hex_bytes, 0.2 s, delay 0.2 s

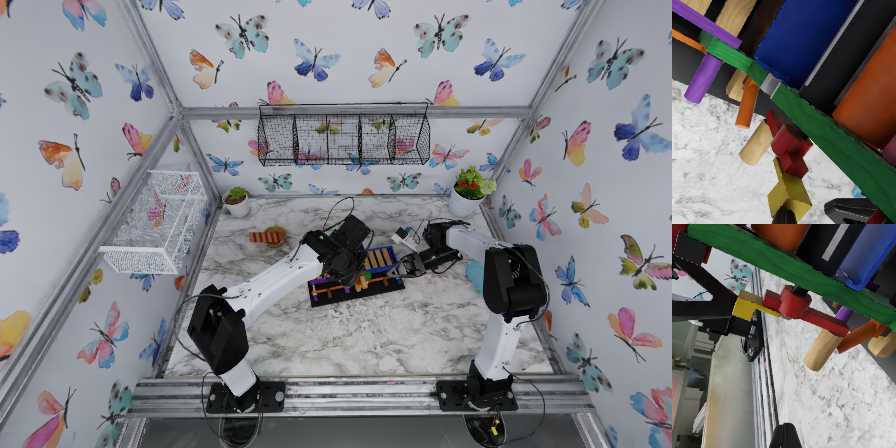R 161 734 407, -92 29 -25, 13 86 50, 0. L 61 701 400, 37 88 29, 57 -46 68, 0. Camera 881, 0 78 63, 100 0 0

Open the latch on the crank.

79880A8706698048AEA427F27F880B800800800FFF
